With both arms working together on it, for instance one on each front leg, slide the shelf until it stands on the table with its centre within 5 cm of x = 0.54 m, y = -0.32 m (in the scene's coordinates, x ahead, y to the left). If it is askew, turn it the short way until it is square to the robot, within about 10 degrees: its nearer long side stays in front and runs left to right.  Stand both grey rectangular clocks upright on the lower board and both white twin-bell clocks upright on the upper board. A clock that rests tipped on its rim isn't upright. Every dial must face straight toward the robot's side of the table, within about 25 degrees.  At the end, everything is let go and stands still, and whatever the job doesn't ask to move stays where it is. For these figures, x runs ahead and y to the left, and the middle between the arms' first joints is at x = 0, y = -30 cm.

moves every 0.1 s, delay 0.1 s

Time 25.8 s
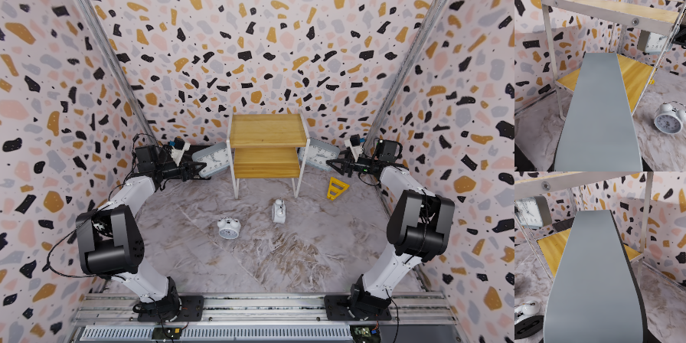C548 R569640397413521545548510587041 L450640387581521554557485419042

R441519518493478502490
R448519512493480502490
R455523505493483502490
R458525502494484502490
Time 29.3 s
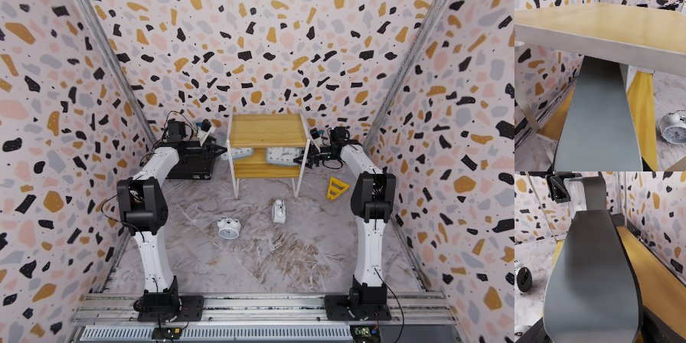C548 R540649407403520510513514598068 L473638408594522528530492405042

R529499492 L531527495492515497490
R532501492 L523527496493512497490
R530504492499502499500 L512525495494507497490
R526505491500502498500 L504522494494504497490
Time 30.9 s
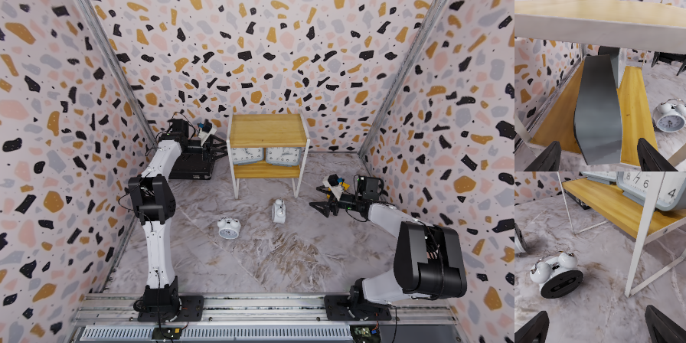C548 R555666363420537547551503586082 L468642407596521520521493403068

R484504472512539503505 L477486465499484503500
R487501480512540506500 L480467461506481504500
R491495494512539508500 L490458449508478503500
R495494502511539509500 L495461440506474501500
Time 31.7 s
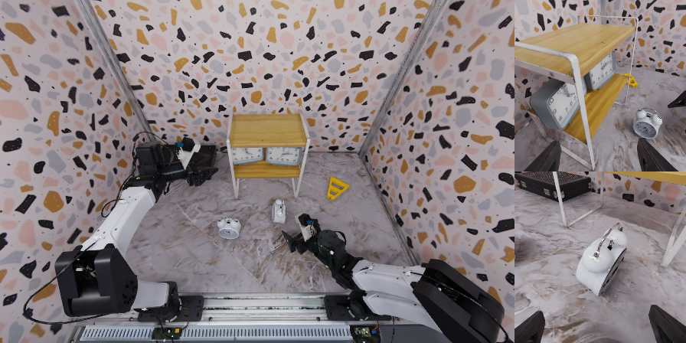C548 R532682341453536581585494552087 L465622367583518553554502416068

R500486505516544521500 L498511503493491500500
R496481506519545525500 L496524513491496501500
R495483509520543526500 L496525513491497501500
R499488509519540525500 L497521510492498501500
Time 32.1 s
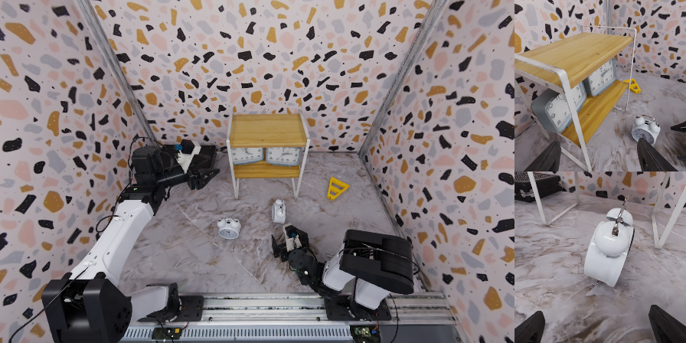C548 R526688339474527593596494529087 L466621366581518556557502418068

R505487511513528519500 L498513505495498501500
R507487511508516512500 L498511505496498501500
R511485507505509508500 L498511505496498500500
R509488505503506506500 L498511505496498500500
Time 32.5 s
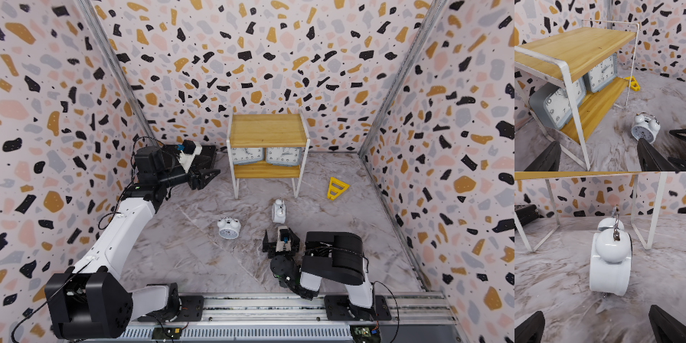C548 R522688341491515598600503509087 L466622367581519556557500418068

R509490504503506505500 L498511504496498500500
R509491504503506504500 L498509504496498500500
R509491504503506504500 L498507502497498500500
R509491504502506504500 L499506501
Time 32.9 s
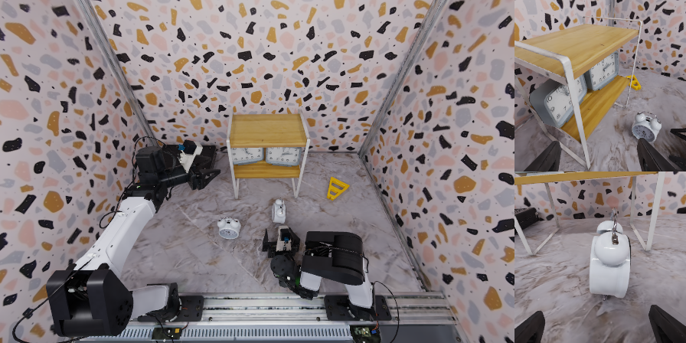C548 R522687342492513599600505508087 L466624368580520556558499418068

R508493503502505503500 L499504500
R505494502501503502500 L500504499
R502495500 L500503499
R501496500 L500502499
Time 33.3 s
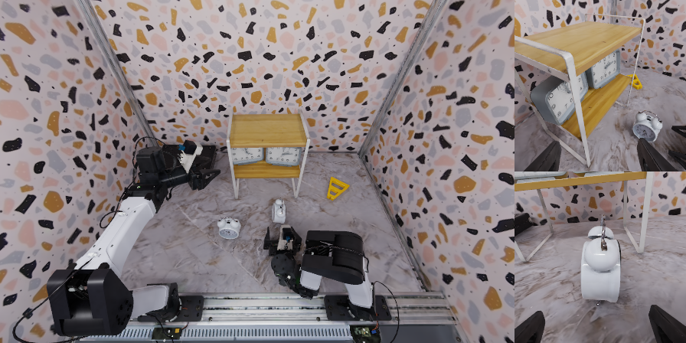C548 R524686343496512599600506504087 L466625368580521557559498419068

hold
hold
hold
hold
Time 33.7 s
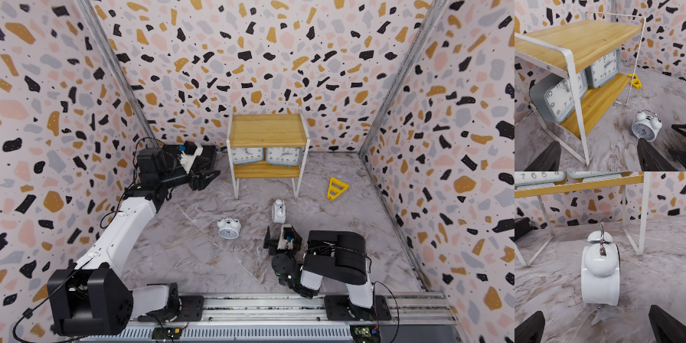C548 R524685343496511599600508503087 L466625368579521557559497419068

hold
hold
hold
hold
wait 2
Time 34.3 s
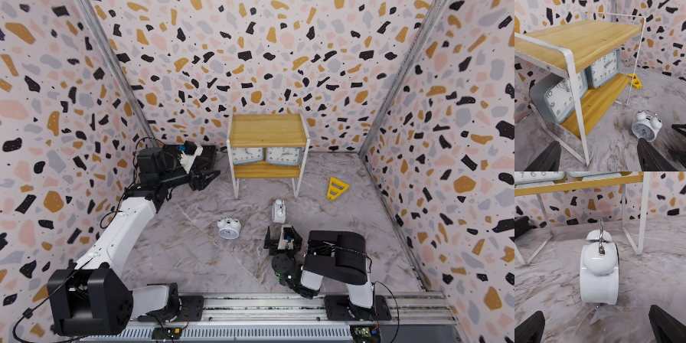C548 R524685342496512599600507503087 L466625368579521557559497419068

hold
R497504518
R494508536500501500500
R493509543
R489509538501497499500
R490506527500495499500
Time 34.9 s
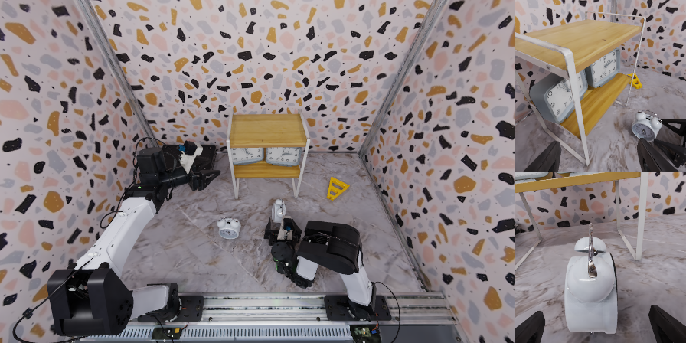C548 R525687353501512599600509498087 L466625368579521557559497419068

R490504521500495499500
R491503516500496499500
R492505513500497499500
R494507506500497498500
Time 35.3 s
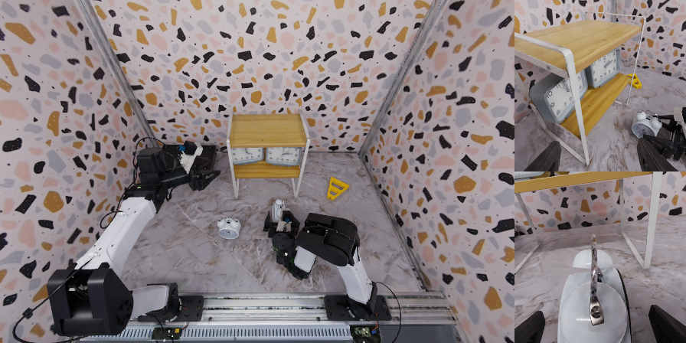C548 R525687360500512599599510499087 L466625368579521557559497419068

R495507500500498498500
R495505498500498498479
R495504498500498498479
R496504499500499498488
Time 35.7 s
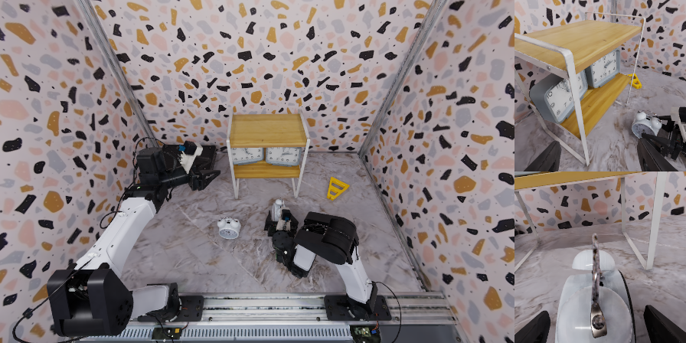C548 R525688361499512599600509499073 L466625368579521557559497419068

R496504499
R496504499
R497504499
R497504499500499499460
R497502500501499499460
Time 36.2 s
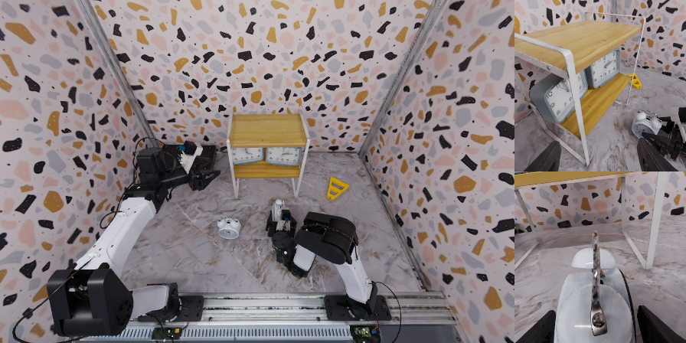C548 R525689361499513599600508500048 L466625368579521557559497419068

R496500500501499500460
R497500500501499500460
R498500499500499501460
R499500499500499501460
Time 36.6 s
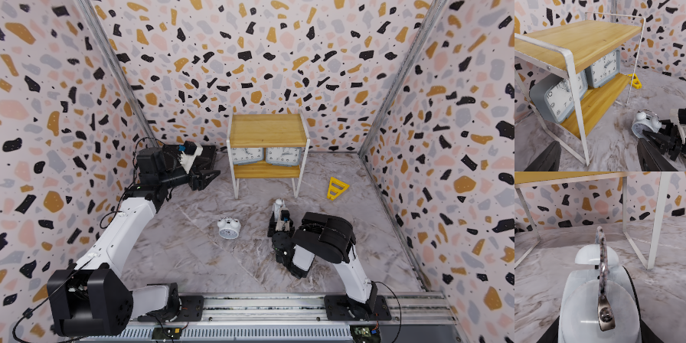C548 R524689361499512599600507500043 L466625368579521557559497419068

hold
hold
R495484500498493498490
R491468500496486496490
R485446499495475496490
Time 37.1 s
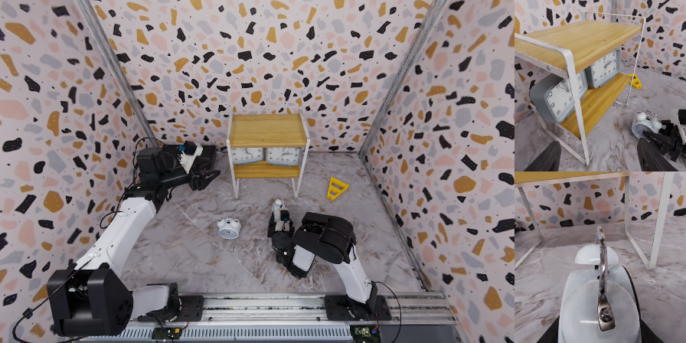C548 R522687360493515599600505506043 L466625368579521557559497419068

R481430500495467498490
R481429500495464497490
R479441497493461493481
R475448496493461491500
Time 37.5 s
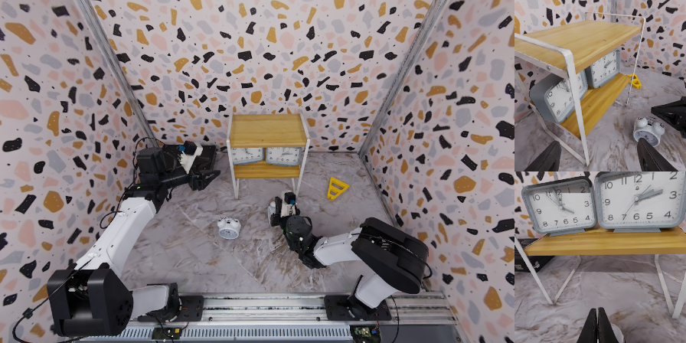C548 R519657362464510593593511534000 L466625368579521557559497419068

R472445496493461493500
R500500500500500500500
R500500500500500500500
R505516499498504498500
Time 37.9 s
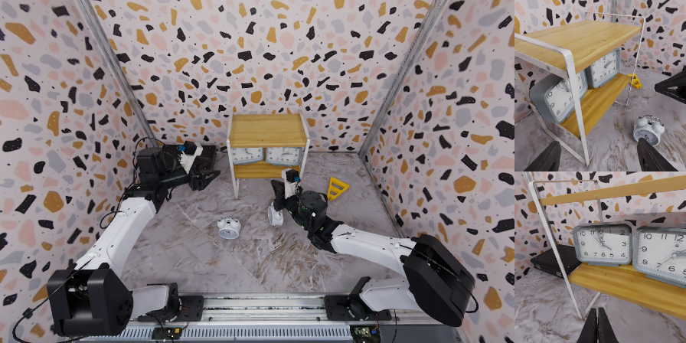C548 R513648362448511585585510551000 L466625368580521557559497419068

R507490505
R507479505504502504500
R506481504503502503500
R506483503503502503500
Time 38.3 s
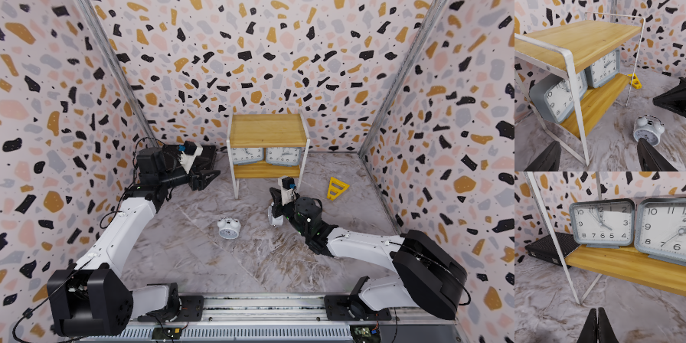C548 R514649363448514584585510551000 L466625368580521557559497419068

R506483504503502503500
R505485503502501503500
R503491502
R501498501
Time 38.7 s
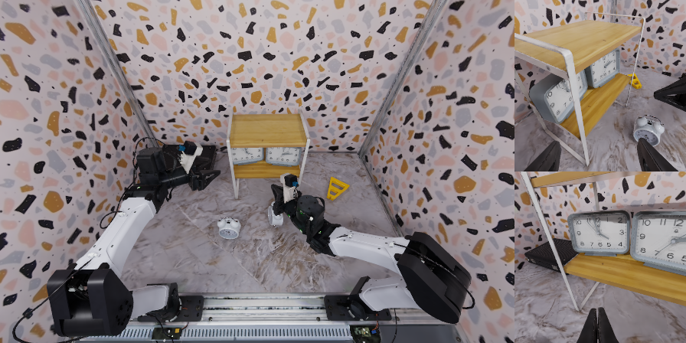C548 R515645364449510585586510550000 L466625368580521557559497419068

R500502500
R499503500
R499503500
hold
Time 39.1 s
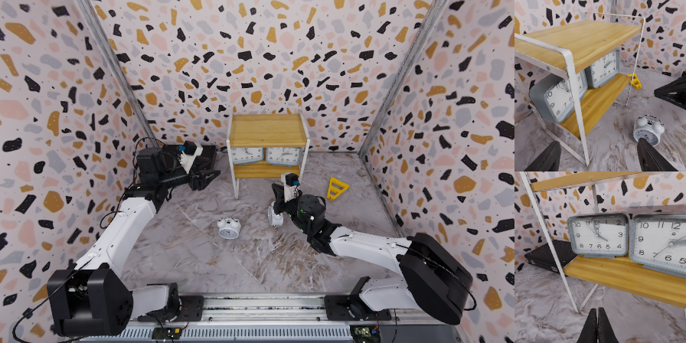C548 R515645364449510586586511550000 L466625368580521557559497419068

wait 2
R514515482500509500514 L500513491498487502500
R527529465501518499506 L499527482497473503500
R538546446500524499540 L498537471496463504509
R544550442500527500540 L493535471498458503509
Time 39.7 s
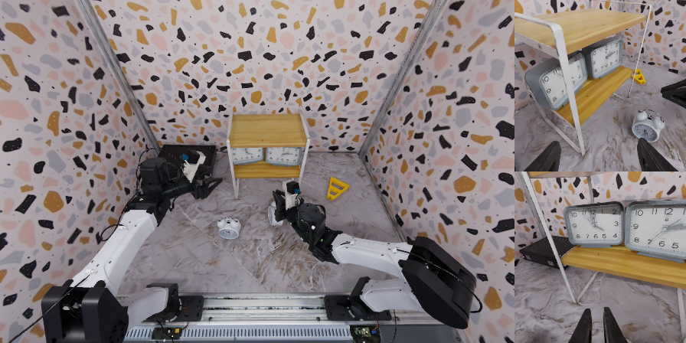C548 R518651356454513588589509545015 L467632361573525564567496425070

R540549452500527503540 L487532478499458503515
R533548461500526506540 L483532483499459503510
R517554479498523507534 L482529486499462502512
R506560491496519506516 L481527486500463502508
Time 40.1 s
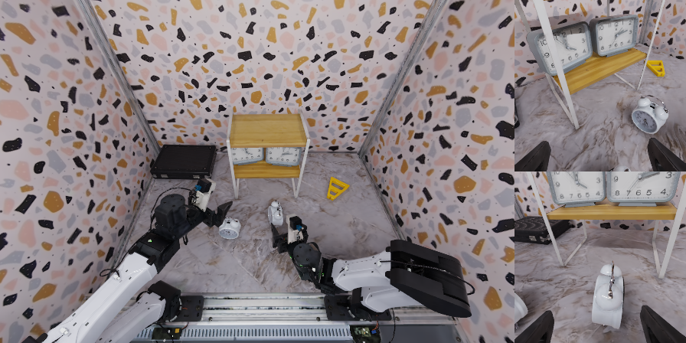C548 R523674338471518594596505528085 L472645347550529582585499448089

R502542506498515506500 L480526485501464501500
R497521514500511507500 L480526483501465500500
R497497510502506507500 L480526483502465499500
R503492504502503503500 L481526483504466498500
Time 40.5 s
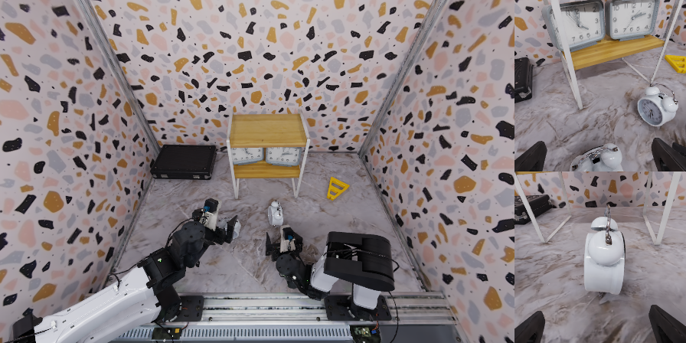C548 R521686340481521596598508518087 L474653338532529590594499466093

R508495499 L484530488503469498500
R508497498 L486530492504472497500
R509500498 L489522500503479498500
R509502498500501497500 L492515504502486499500
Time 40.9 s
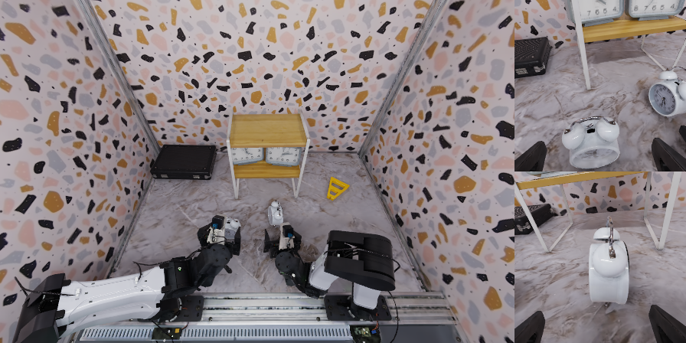C548 R521684340480520596598510518087 L475666333514532594599502485093

R509503498500501497500 L493505504502491499500
R509503498500501497500 L494499503503493499500
R508502498 L493498502503494500500
R505500499 L493498502503495501500
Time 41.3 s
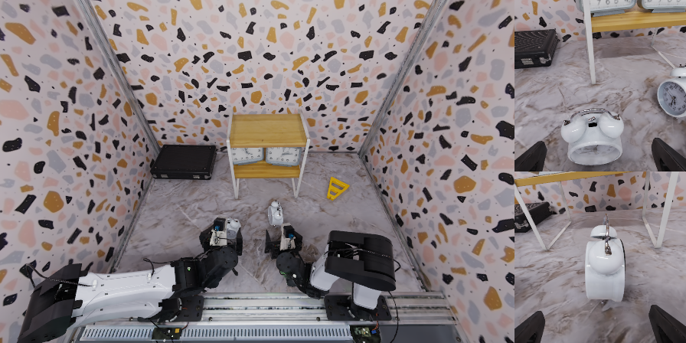C548 R522685340481521596598509518087 L475668334511532594599499489093

R503499500 L493498502503495502500
L493498501503496503500
L494499501502496503500
L495500501501497502500
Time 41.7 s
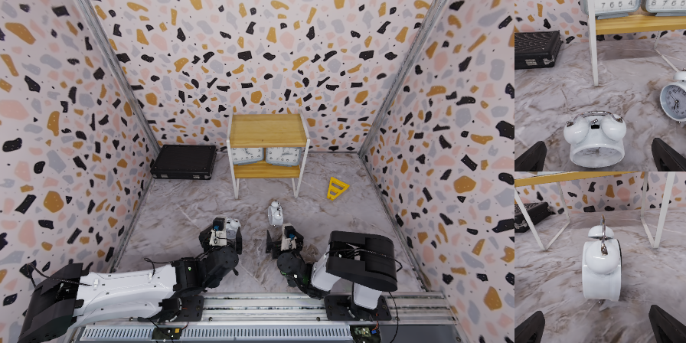C548 R523685340481521596598509517087 L474667334509530595600499491093

L497501501
hold
hold
hold
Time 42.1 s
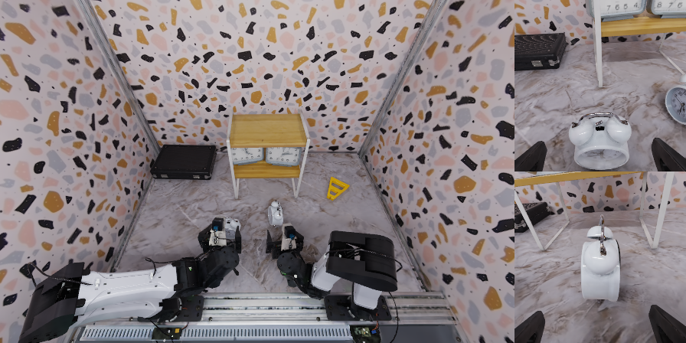C548 R523685340482520596598508517087 L473667335506529595600500494093

hold
hold
hold
hold
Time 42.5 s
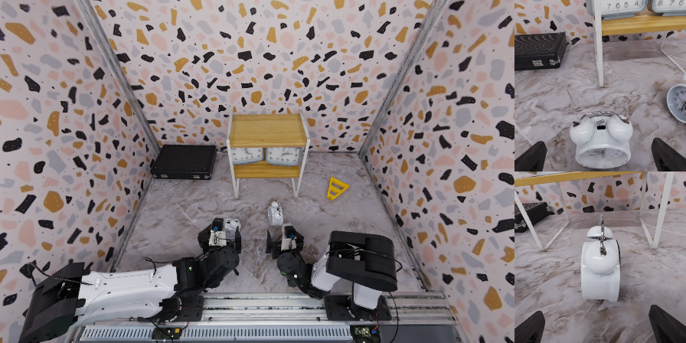C548 R523685340482520596598508517087 L473668335506530595600501494093

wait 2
R496503515 L504512506501499497500
R492507531 L507526513502498494500
R489508537 L507532516503499494500
R483507533501496501500 L506531517503500495500
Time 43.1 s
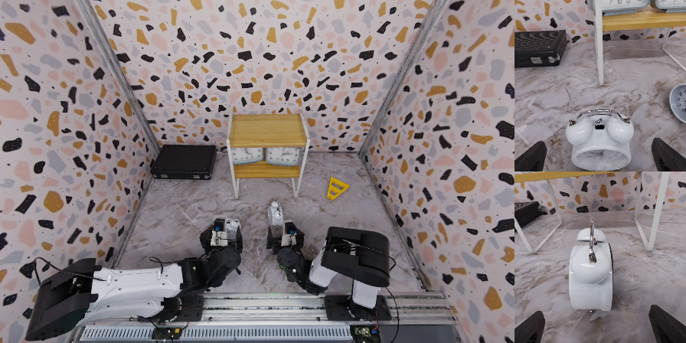C548 R525686346486521597599506513087 L473674336503530595600502496093

R482503523501494502500 L509515515504502491500
R484502519501494502500 L512507515505503490500
R487501514500495503500 L510508513504503492500
R489501512500496502500 L508511512503503494500
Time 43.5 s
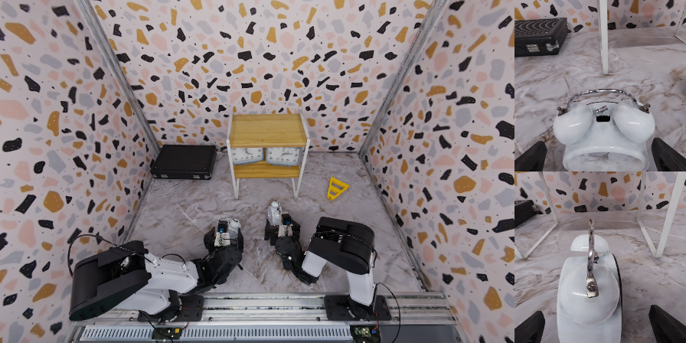C548 R523688354486521597599506513087 L473684341501530595600503498093

R490501505500497502500 L506511510502503495500
R491501501500497502500 L505510510502503495500
R492501499500497501479 L504509508502503496500
R493502500500497501479 L503509506502503497500
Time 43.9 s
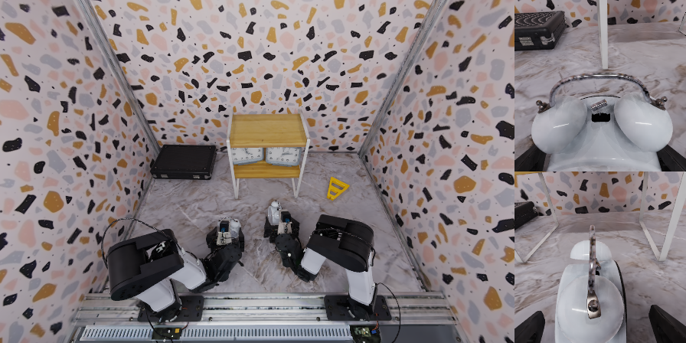C548 R522688356485521597599507514078 L473690344501531595600502498093

R493502500500498501460 L503503502501503498500
R493502500500497501460 L502498500501502498500
R493502500500497501460 L502495499
R495502500500498501460 L501495499
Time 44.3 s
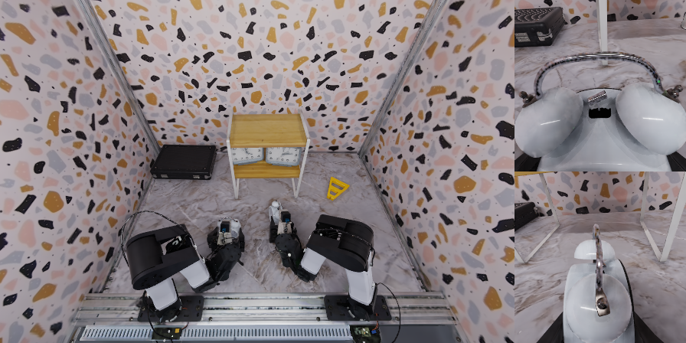C548 R522688356485521597599507514043 L473692345502531595600502498093

R492487499497490498460 L501496499
R490472498495483495460 L501497499
R490452495493470495490 L501498499500502499460
R494436494494462497490 L501498499500502499460
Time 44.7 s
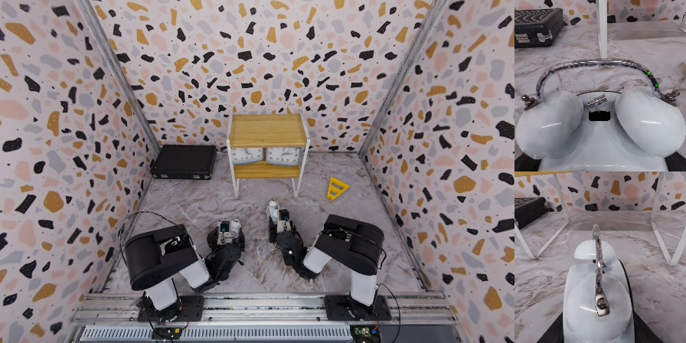C548 R520681356473525593596506527043 L473692345502530595600502497081

R498429491495458498490 L500498499500502500460
R497431485494456498490 L500498499500501500460
R493431482494455498490 L498492496500501502460
R491425481494455500490 L496485492499500503490
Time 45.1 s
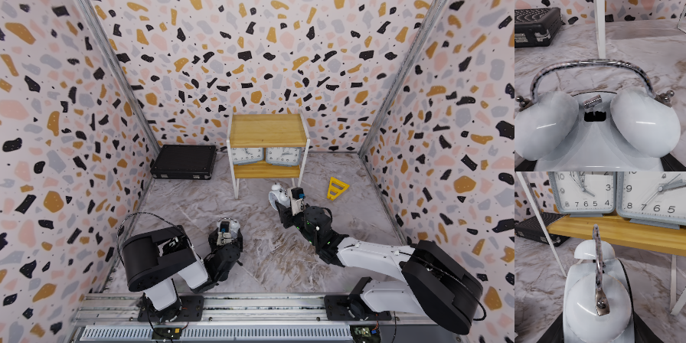C548 R524655358444524579582510556043 L473691344503531595600502496081

R492420482495456502490 L498475492499500504490
R494417482496457504490 L499472494498500505490
R496416487496459506490 L502465500497499507490
R497417493496460507490 L505457505497499508490
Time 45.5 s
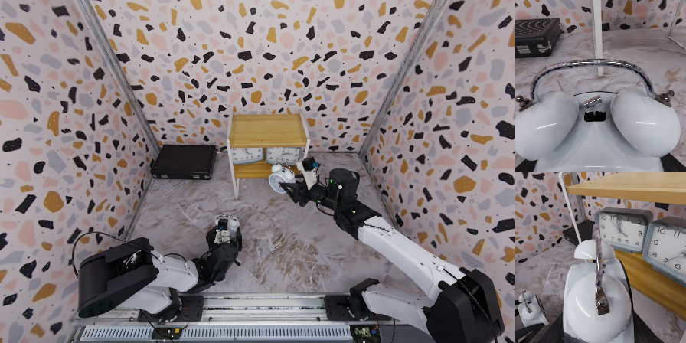C548 R525627361420523555558514580043 L474681343506530595600502493081

R499425503495463507490 L509441511498500507490
R502431509495466507490 L511432516497501506490
R504443515496473506490 L514429521497502506490
R506454519497478505490 L517429525497502505490
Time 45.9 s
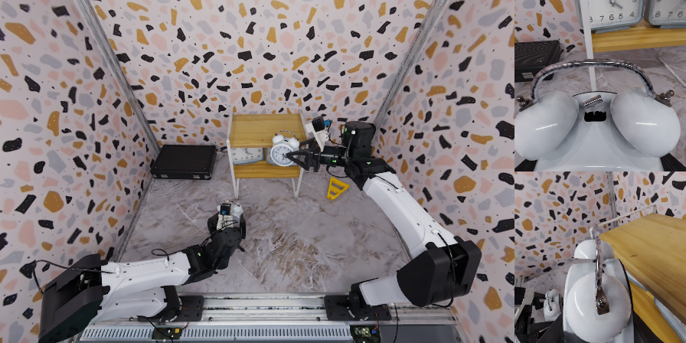C548 R526604373406519530533519592043 L479657348506529595600501493081

R506471526499486502490 L518433526497503505490
R506483534501492499490 L520435527497503505490
R505497538503497496490 L520436529497503505490
R505504540505500494490 L520435530498503504490
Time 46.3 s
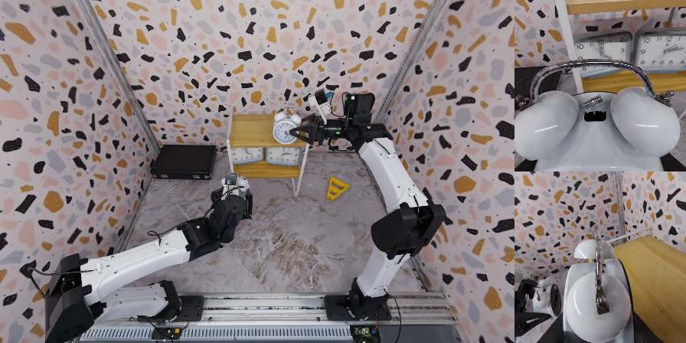C548 R528597386404518522526518595043 L484636356507529595600501492081

R504507527504501495490 L519434533498503503490
R504506517502502497490 L518435535498504503490
R503497500502501499490 L518439539498504503490
R503484492504500501490 L518445542498504503490
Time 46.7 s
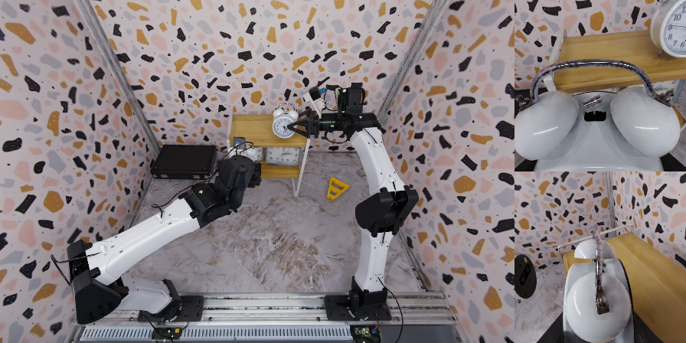C548 R528603398406522524528515595043 L491610370509529595599502490081

R502481490505499501490 L515461546497503502490
R502481490505499501490 L513474548496503501490
R502481490505499501490 L508493547494502501490
R502482490504499501490 L506504546494501500490
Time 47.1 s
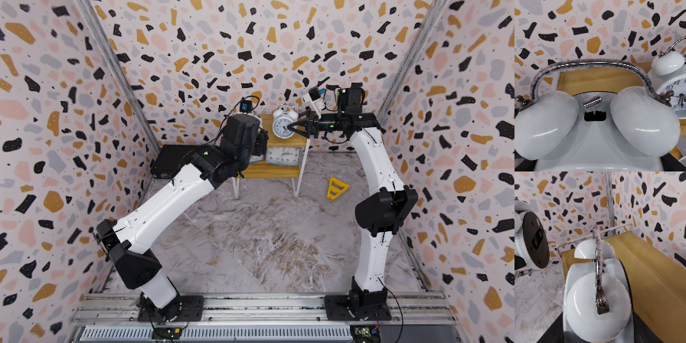C548 R528602398406522524527515595043 L494599384509531595599502490081

R502483490504499501490 L504507533495500500490
R502484491504499501490 L504504523498500499490
R502487492503499501490 L504497511
R502488492 L503491505502501497490
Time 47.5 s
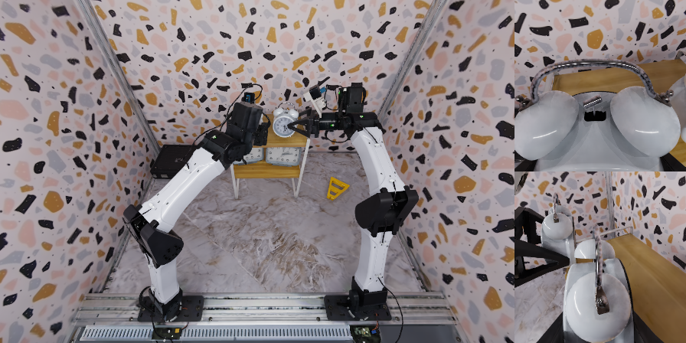C548 R528601397406522524528513595043 L495603394508538592599503490081

R501489493 L502488504503500496490
R500491493 L501489504504500497490
R499495496 L501490505503500497490
L501490505503500497490
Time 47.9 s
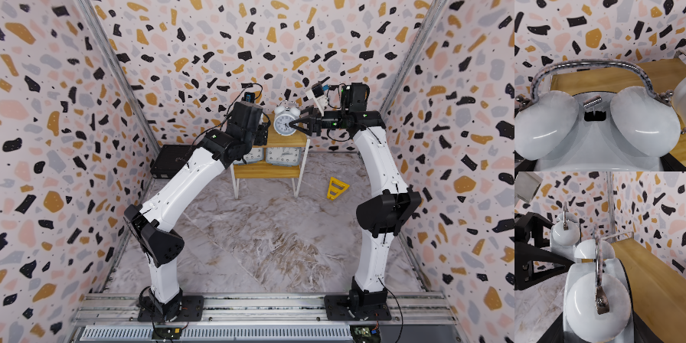C548 R529597395405520524527511596043 L495603394508538592599503490081

R499503502 L502490504503499497490
R500504503 L502493503503499498490
R500504503 L502497502
R500504502 L502499502
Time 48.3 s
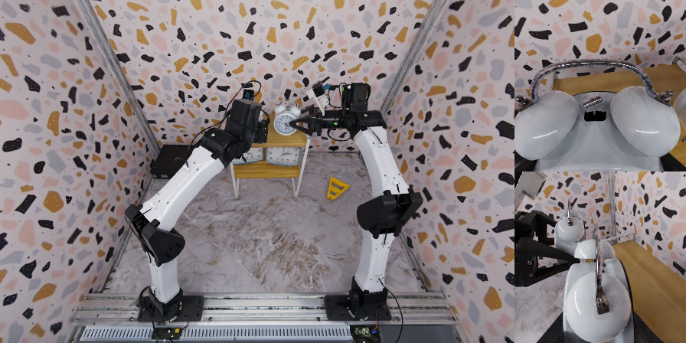C548 R529597395405520524526511596043 L495601395509536593599501490081

R500504502 L501500501
R500504502
R500504502 L500503501
R500504502 L500503501
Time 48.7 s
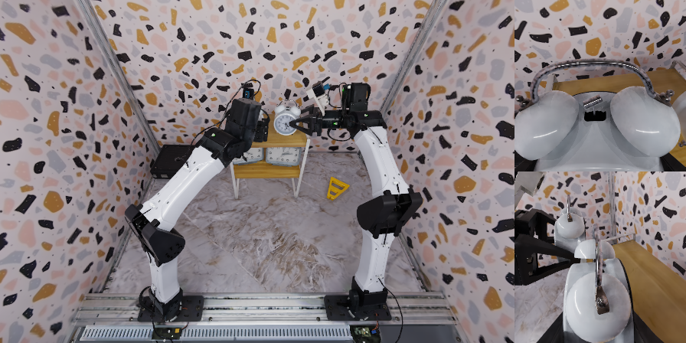C548 R529597395405520524526511596043 L495600395509534593599500490081

R500504502 L499504500
R500504502 L500504500
R500504502 L499503500
R500504502
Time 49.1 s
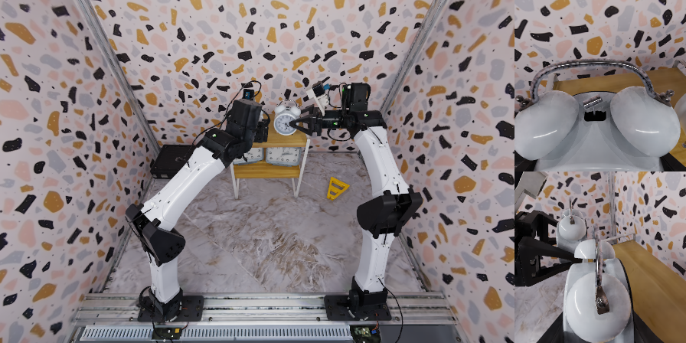C548 R529597395405520524526511596043 L495601396508535593600501491081

R500504502
R500503502
R500502502
hold
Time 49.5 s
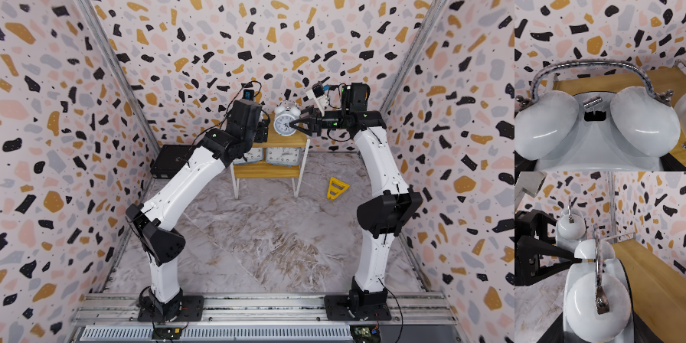C548 R529598395405521524526511596043 L495601396508535593600501491081

hold
R494508505
R488514509501501500490
R487517508
R489510503
R491499498504501500490
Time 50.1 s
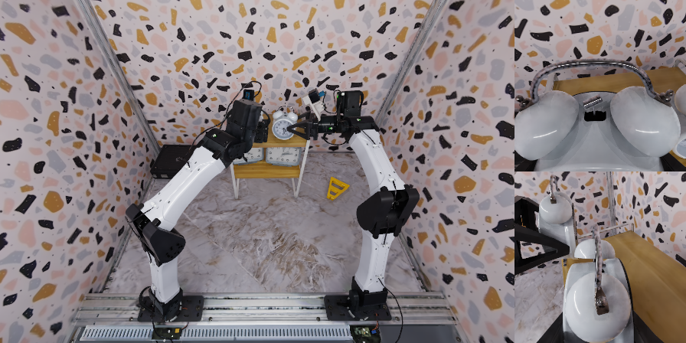C548 R528604398405520523526511596043 L495601396508535593600501491081

R493502496
R494504497
R495506497497502499490
R495505497496502499490 L500508507501501499490
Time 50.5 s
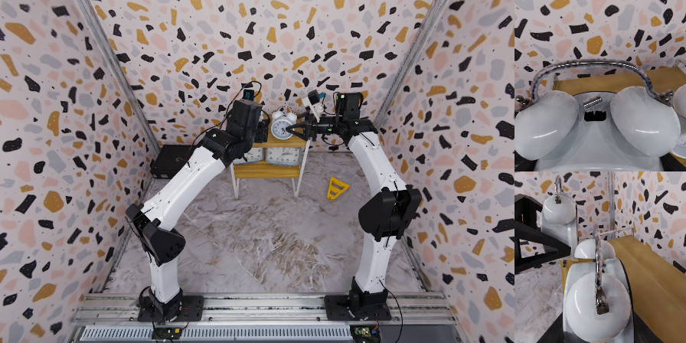C548 R527604398405518524526507596043 L495601396508535593600501491081

R495505497495502499490 L499516515501501498490
R495505497495502499536 L500519514
R495505497495502499536 L499509511503501497490
R495505497495502498531 L500502504503502497490
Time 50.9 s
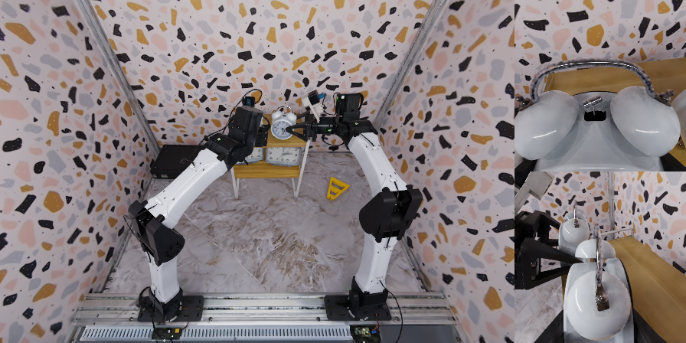C548 R527605398405519524526509596077 L495608400507535593600501492081

R496500497497502499500 L500505499
R515499491497501499500 L499505498
R532498486497499499500 L499504498498502501490
R543494484500499499500 L500504498497502502514
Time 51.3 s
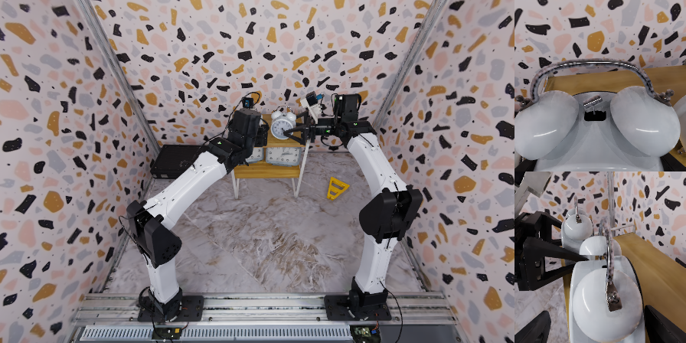C548 R527606396405520524527511596077 L495608400508532594600499492081

R547489486505499500500 L499504498497502502513
R542480485510499500500 L500504498497502502512
R536471482513498501500 L500504498497502502500
R524474483508497502500 L498498486497502502500
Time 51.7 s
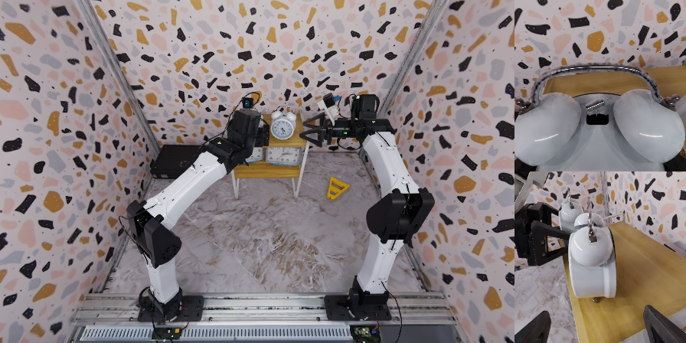C548 R542604394406522528530510595077 L495609400508533594600499492093

R516483486501496502500 L496492475497501502500
R504496491495496502500 L495485469
R498509498491496502500 L494482468
R498517504492497502500 L494487468
